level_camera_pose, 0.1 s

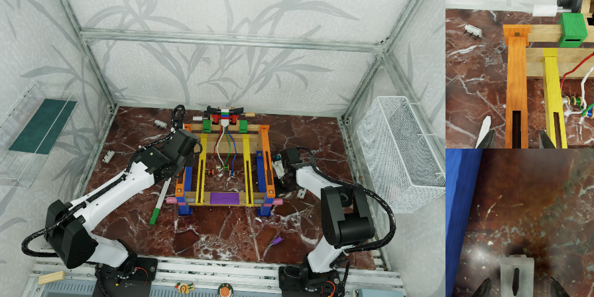R 233 947 467, -8 97 25, 96 1 27, 49. L -137 746 507, 1 69 72, 100 -1 0, 36. Camera 967, 0 82 57, 100 0 0
R558737367492597525596501527049 L466687377501569572600499500036

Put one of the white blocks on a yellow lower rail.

R558738366493597524596501527050 L466687377501569572600499500035
